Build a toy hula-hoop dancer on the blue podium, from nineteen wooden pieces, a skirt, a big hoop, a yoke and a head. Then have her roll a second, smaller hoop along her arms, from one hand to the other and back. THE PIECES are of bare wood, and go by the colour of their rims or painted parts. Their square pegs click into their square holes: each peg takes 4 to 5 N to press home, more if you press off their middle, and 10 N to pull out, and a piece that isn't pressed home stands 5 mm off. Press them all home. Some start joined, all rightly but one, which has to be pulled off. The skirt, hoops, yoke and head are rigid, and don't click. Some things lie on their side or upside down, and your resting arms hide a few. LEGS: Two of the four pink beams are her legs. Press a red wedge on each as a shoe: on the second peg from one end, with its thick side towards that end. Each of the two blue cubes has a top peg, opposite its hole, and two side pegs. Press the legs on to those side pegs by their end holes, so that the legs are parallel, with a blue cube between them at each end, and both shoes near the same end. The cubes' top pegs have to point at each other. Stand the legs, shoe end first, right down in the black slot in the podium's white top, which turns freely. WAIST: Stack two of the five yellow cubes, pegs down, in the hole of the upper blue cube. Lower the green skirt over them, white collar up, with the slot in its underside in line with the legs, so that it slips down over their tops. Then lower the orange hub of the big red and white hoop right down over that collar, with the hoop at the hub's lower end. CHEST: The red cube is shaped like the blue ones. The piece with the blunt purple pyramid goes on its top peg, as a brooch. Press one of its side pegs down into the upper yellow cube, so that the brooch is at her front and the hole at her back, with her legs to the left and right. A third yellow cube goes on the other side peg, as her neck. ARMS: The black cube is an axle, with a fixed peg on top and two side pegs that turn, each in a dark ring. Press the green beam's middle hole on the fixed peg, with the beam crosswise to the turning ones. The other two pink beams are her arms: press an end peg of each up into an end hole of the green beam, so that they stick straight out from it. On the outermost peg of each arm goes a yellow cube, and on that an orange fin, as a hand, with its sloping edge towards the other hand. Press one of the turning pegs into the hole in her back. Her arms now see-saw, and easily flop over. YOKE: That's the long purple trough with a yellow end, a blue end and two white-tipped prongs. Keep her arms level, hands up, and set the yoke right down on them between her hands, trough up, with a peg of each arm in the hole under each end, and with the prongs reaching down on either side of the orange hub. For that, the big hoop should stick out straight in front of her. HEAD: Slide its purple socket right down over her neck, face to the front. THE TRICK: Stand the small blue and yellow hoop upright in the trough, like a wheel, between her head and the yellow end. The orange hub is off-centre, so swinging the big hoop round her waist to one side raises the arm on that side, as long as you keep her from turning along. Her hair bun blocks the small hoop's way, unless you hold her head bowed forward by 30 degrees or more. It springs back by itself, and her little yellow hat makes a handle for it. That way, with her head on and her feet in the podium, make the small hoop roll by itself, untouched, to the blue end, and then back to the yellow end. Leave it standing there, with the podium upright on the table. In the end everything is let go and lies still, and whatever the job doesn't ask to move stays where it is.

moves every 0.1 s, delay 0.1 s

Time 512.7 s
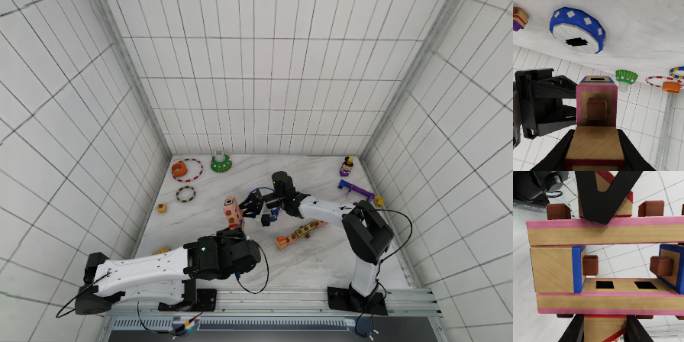C550 R479670346404513474477410538031 L475667327510556582403525494031

R497498496
R498498496
R498498495
R498498495
R498498495
R498498495
R498498495
R498498496
R498498496
R499498496
R499498496
R499498496
R499498496
R499498496
R499498496
R499498497
R499498497
R499498497
R499498497
R499499500501500500490
R500500503502502500490
R500501505503504500490
R499502507505505500490
R499504509506507500490
R500504508505507500490
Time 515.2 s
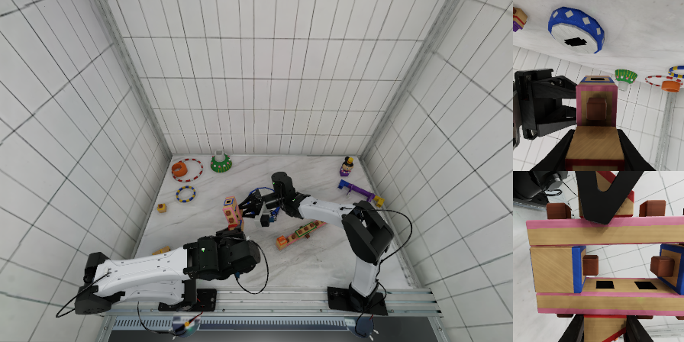C550 R479670346404513474478410537031 L475667327509556583403524494031

R500504508505506500490 L502499500
R500504508504505500490 L503499500
R500504508504505500490 L503499500
R500504508504505500490 L503499500
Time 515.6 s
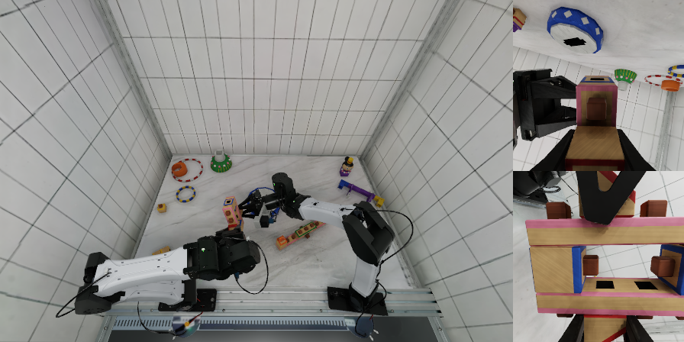C550 R479670346404513476479410537031 L475667327509556583403524494031

R500504508504504500490 L503499500
R500504508504504499490 L503499500
R500503508504504499490 L503499500
R500503508504504499490 L503499500
R500504508504504499490 L503499500
R500504508504504499490 L503499500
R500504508504504499490 L503499500
R500504508504504499490 L502499500
R501504509504504499525 L502499501
R501504509503504499525 L501499501
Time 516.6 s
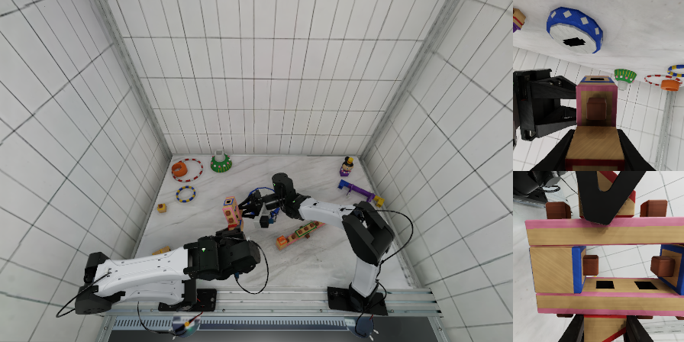C550 R479670346404513477479409537031 L475667327508556583403523494031

R507502510503504499522
R513501510502503500511
R521500510501503499511
R529499511500504499511
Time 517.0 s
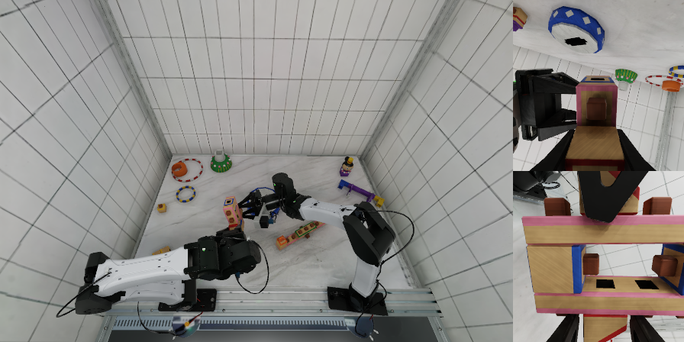C550 R479670346403514478479409536043 L475667327510555583403525495031

R534498509498506498539 L497500500
R536496507496507497539 L494500500
R535495504493510496539 L489500495499496500490
R532494501490513495539 L483501490498494499490
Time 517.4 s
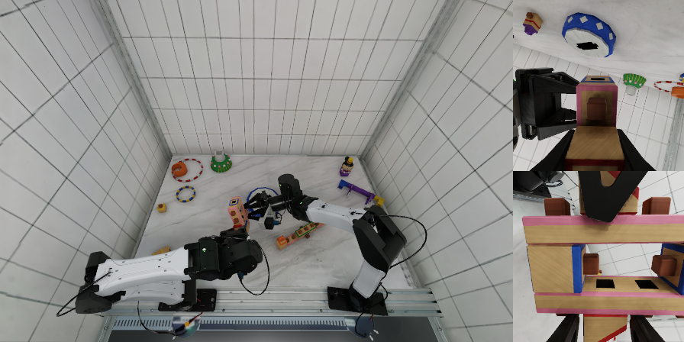C550 R485670345403517483477411539043 L480667326516556581404530499031

R528493502486517494539 L475503484495492498490
R525493505483521493539 L467504481494489497490
R521492510481524494539 L458506479492487497490
R520498513479527493521 L456506477492488499490
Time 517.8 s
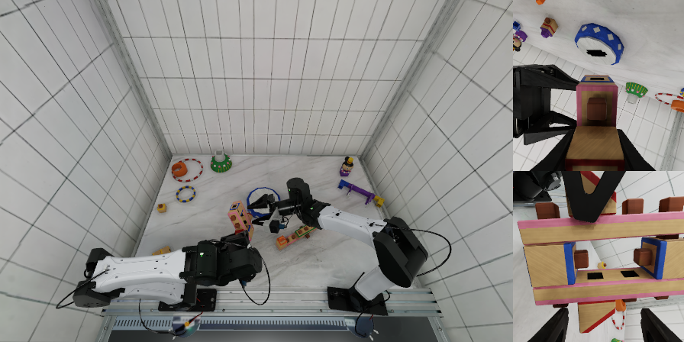C550 R491666341402520492479415548071 L479667321520559578408538495031

R516510516477528492500 L463500479492489495490
R515516517476529492500 L465497483492488493490
R514515519477531493500 L465497492491484493490
R515511520478532494500 L465499497490482494490
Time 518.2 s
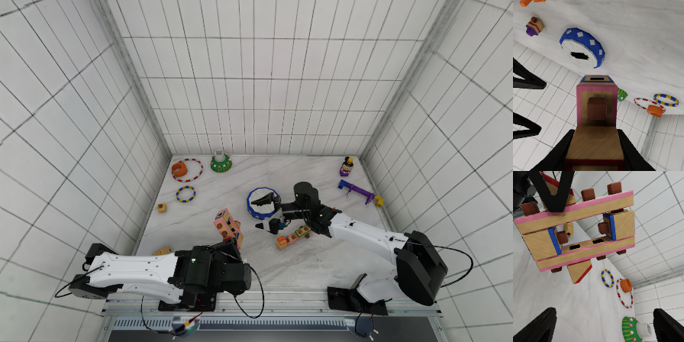C550 R494663339403523507487425565082 L471668315517563575411543483031

R515508521479532496500 L467501502488479495490
R516508522480533498500 L468503505488478496490
R516510523480533499500 L469503506487477495490
R515510523480533500500 L471504505487479495490
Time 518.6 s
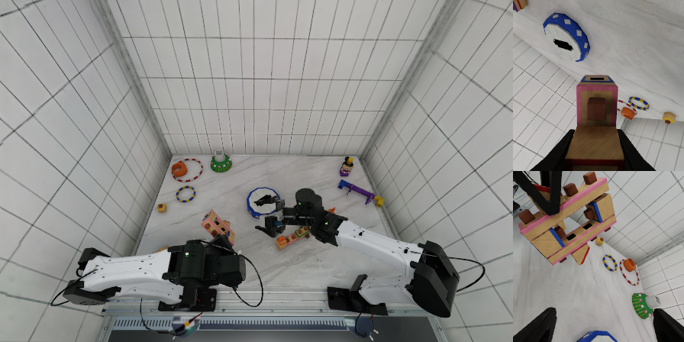C550 R495661338407526524502437578082 L464667316507569572422549461031

R515508524481534502500 L473503503487479494490
R516507524482534503500 L475502501488480493490
R516506525483534504500 L477502500488481492490
R516505526484534505500 L477502499488480491490
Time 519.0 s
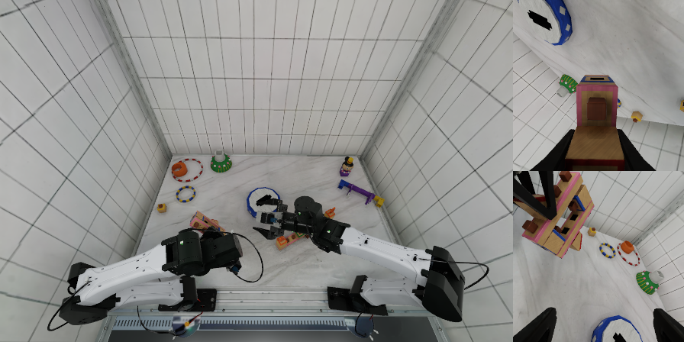C550 R496660338413529539521450584082 L457668320496575565438550439031

R516503526485534507500 L478501498489480490490
R516501526486534509500 L480500497490481489490
R515497526487534511500 L482499497490481488490
R515494527488534512500 L482499497491481488490
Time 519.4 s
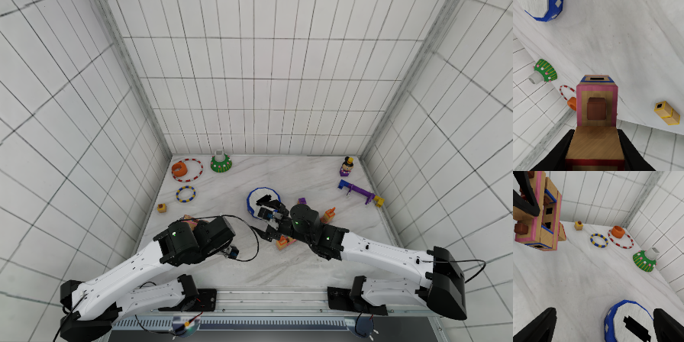C550 R497660338421531554543464583082 L451668322489581558460550423031

R515492527489534513500 L484498496492481487490
R513490528490534515500 L485498496493482486490
R512490528491534516500 L486497496494481485490
R511492528492534516500 L487495496495481484490
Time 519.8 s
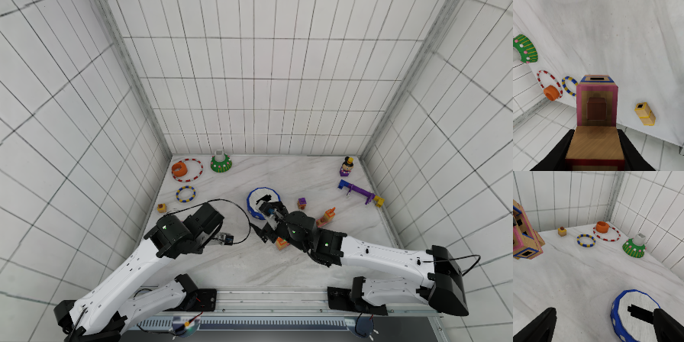C550 R498658338432529567564480574082 L445667323486585551486549414031

R510492528493533517500 L489494496496482484490
R510490528494533518500 L489494496497482484490
R509488528495532520500 L490493496498482483490
R509487527496532521500 L491493497499482483490
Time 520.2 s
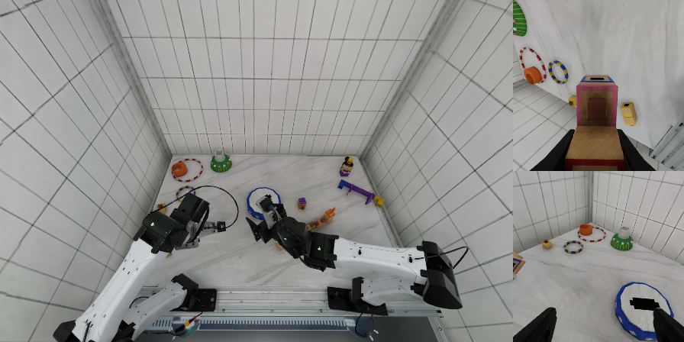C550 R497657339444527579581495559082 L439666324485588546513547413031

R508487527497532522500 L496493498500483482490
R508487526498531522500 L501494500501484481490
R506487527499530522500 L510496503500485479490
R505488527499530522500 L517497505500486477490
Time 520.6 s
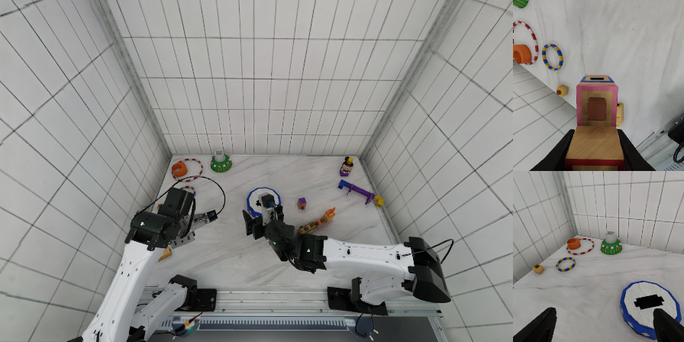C550 R496655341458522588591513540082 L435665325488589544538545419031

R503489531500528521500 L524499508499487475490
R503492534501526520500 L528501510498487474490
R504497537501522515500 L530502511497486473490
R504499539501518511500 L531501511496486472490
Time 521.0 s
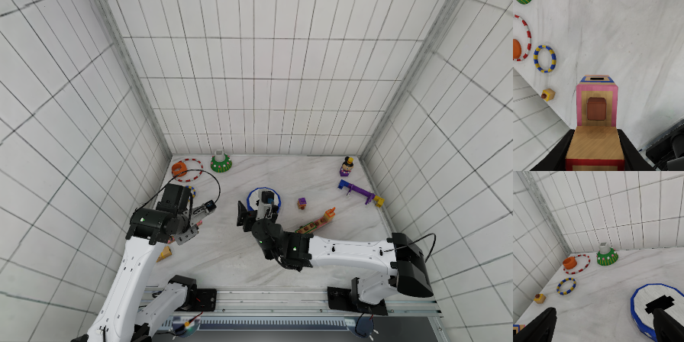C550 R492652345470517594592530524082 L440665328499591542557535426031

R507500536501515507500 L531500511496485472490
R509501534502513504500 L531499510495486472490
R510502527502511502500 L532498509494486472490
R510503523501510501500 L531498509493486472490
